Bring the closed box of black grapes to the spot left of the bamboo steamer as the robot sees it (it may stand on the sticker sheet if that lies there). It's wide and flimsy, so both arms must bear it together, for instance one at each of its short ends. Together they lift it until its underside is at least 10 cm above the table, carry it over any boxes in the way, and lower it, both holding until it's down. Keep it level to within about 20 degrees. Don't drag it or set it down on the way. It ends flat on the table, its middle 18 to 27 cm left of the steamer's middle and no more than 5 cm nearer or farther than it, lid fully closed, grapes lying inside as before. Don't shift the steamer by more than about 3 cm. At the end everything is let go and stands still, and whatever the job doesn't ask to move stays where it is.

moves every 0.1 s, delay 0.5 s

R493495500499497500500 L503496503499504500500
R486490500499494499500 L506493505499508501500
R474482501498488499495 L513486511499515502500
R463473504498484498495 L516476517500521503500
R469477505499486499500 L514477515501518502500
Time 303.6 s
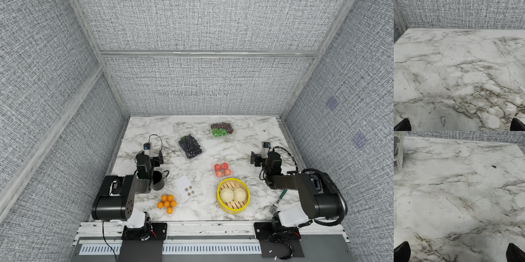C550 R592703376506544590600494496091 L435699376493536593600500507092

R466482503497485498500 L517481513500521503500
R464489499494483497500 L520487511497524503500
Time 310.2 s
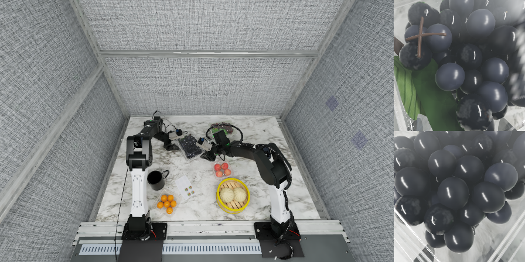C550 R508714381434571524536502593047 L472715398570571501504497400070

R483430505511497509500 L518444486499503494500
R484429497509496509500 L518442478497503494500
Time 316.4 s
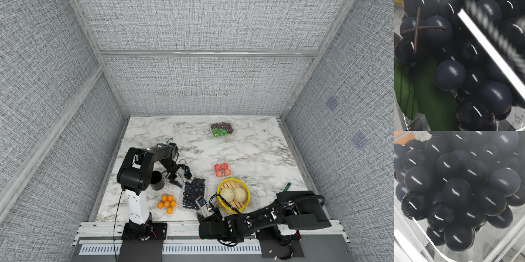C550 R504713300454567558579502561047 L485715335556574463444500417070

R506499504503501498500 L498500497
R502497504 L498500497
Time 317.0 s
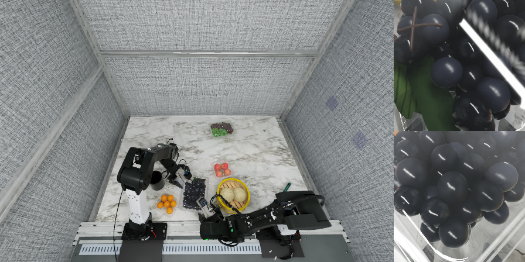C550 R506715301455568558579500561047 L485715335555574462444500417070

R501497502 L498500497
R500497502 L499500497
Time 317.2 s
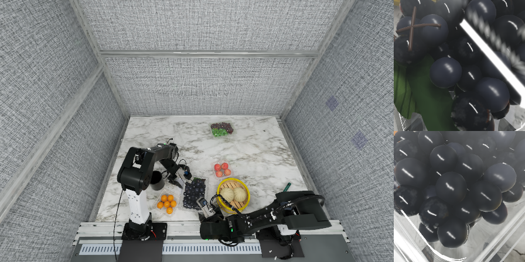C550 R506715301455567559579499561047 L485715335555574462444500417070

R499497501 L499500497
R498498501 L499500498
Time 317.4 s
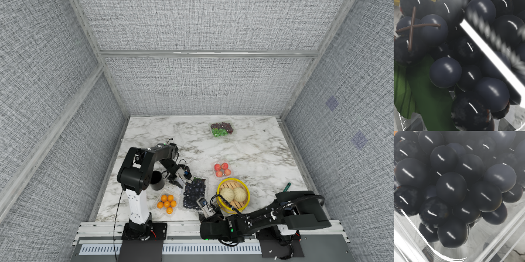C550 R506715301455567559579499561047 L485715335555574462444500417070

R498498501 L499500498
R498498500
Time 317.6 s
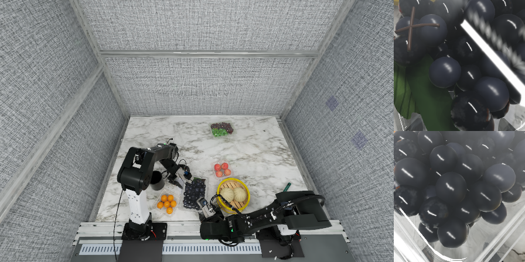C550 R507715301456567559579498561047 L485715335555574462444500417070

R497498500
R498498500
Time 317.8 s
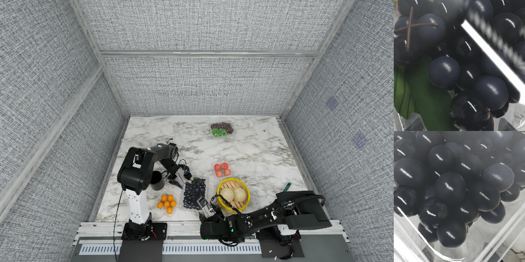C550 R507715301456568559579497561047 L485715335555574462444499417070

R498498500
R498498500
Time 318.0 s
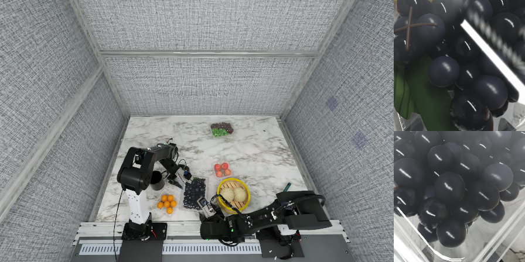C550 R507715301456568559579497561047 L485715335555574462444499417070

R498498500
R498498500
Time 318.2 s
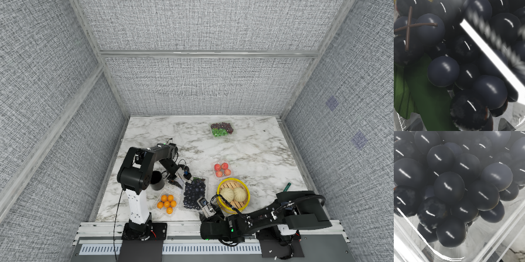C550 R507715301456567560579497561047 L485715335555574462444499417070

R498498500
R498498500500500502521 L500500499500500501518
R498498500500500502521 L500500499500500501518
R498499499499500501512 L501500502501500500510
R500504497 L503500507504500499500
R501505497497499498500 L503500508504500499500
R501505497498499498500 L503500508504500499500
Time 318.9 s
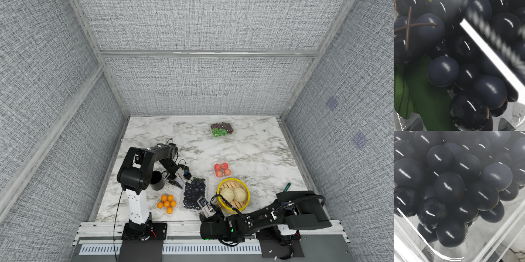C550 R507714302456566561580498560061 L484715333554574460444496417082

R502498497498499498500 L503492508504500499500
R502490496498499498500 L502485508504500500500
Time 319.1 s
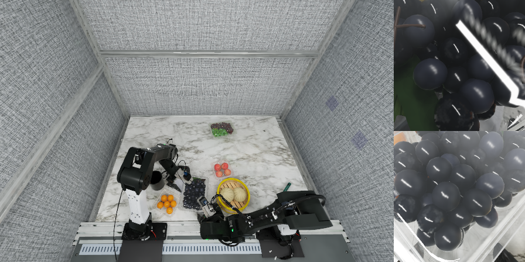C550 R506713302455565561580499560067 L484715333554574459444495417087

R508477489 L495472513506499503500
R514466483 L488460516508499507500
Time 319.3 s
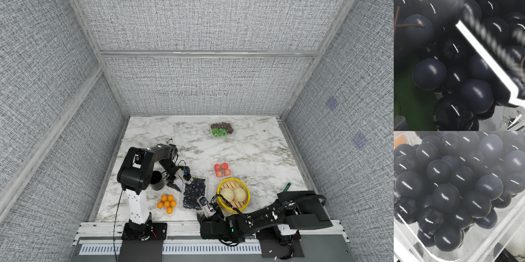C550 R506713302455565561580499560068 L484715333553574459444495418087

R519459479 L483449517510499511500
R523459480500500497500 L481446515510499514500
R524471487501501494500 L482455508508498514500
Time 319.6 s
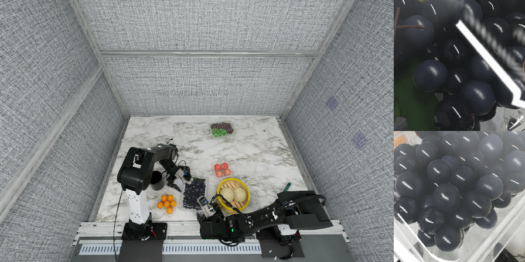C550 R506712302456565561580498560068 L484715333553574460443496418087

R524481493502502492500 L483466503505498514500
R520494498502502492500 L487480498502497510500
